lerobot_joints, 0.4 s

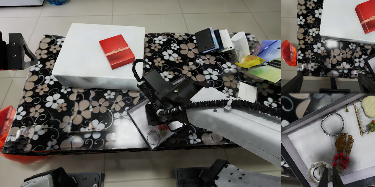R joints 39 81 48 -47 4 31, 211 -75 70, 19 5 -98, 14 -99 -3, 8. L joints 14 77 98 -84 6 10, 273 280 313, 45 1 -89, 4 -100 1, 94. Camera 52 0 566, 46 -3 -89, -4 -100 2
{"right_j1.pos": 39.0, "right_j2.pos": 81.2, "right_j3.pos": 48.5, "right_j4.pos": -46.9, "right_j5.pos": 4.4, "right_j6.pos": 30.7, "right_grip.pos": 8, "left_j1.pos": 13.7, "left_j2.pos": 77.0, "left_j3.pos": 97.7, "left_j4.pos": -84.2, "left_j5.pos": 5.7, "left_j6.pos": 10.2, "left_grip.pos": 100}

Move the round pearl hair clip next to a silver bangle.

{"right_j1.pos": 45.3, "right_j2.pos": 84.0, "right_j3.pos": 49.4, "right_j4.pos": -47.2, "right_j5.pos": 8.1, "right_j6.pos": 43.8, "right_grip.pos": 3, "left_j1.pos": 13.7, "left_j2.pos": 77.0, "left_j3.pos": 97.7, "left_j4.pos": -84.2, "left_j5.pos": 5.7, "left_j6.pos": 10.2, "left_grip.pos": 100}
